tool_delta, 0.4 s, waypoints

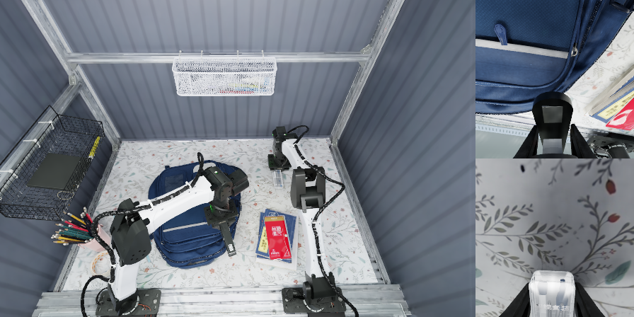R 172 886 652, -4 99 16, 100 3 3, 39. L -62 771 327, 4 99 -13, 95 0 31, 32. Camera 903, -1 78 63, 100 1 0

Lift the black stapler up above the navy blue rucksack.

R525508498496512500461 L524539493493491444468
